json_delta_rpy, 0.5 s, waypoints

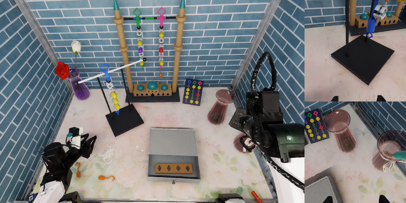R 238 -349 357, 66 -29 -70, -49 -87 -10, 50. L 288 283 148, 89 -35 -29, -34 -94 7, 41. Camera -89 -39 847, 65 3 -76, 1 -100 -3

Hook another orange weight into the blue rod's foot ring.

{"right": {"position": {"x": -0.8, "y": -61.2, "z": -17.6}, "rotation": {"roll": -1.8, "pitch": 5.5, "yaw": 2.3}, "grip": 0.55}, "left": {"position": {"x": -43.5, "y": 17.6, "z": -27.5}, "rotation": {"roll": 2.8, "pitch": 15.3, "yaw": 9.8}, "grip": 0.39}}
